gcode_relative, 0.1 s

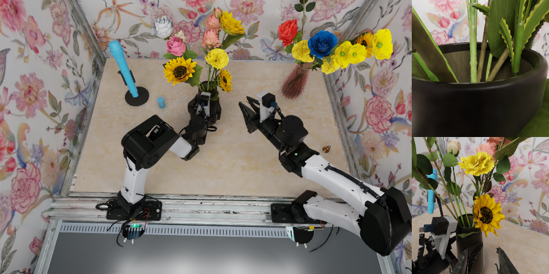R 302 -84 277, 80 60 1, 60 -80 1, 32. L 415 43 143, 98 -17 4, -17 -98 -1, 83. Camera -157 45 907, 46 0 -89, 2 -100 1

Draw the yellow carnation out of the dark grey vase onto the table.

T1 G91 G1 X0.3 Y2.2 Z1.7 A0.2 B-0.2 C0.2 S29.5
T2 G91 G1 X0.2 Y-0.4 Z-0.4 A0.2 B-0.1 C0.0 S41.8
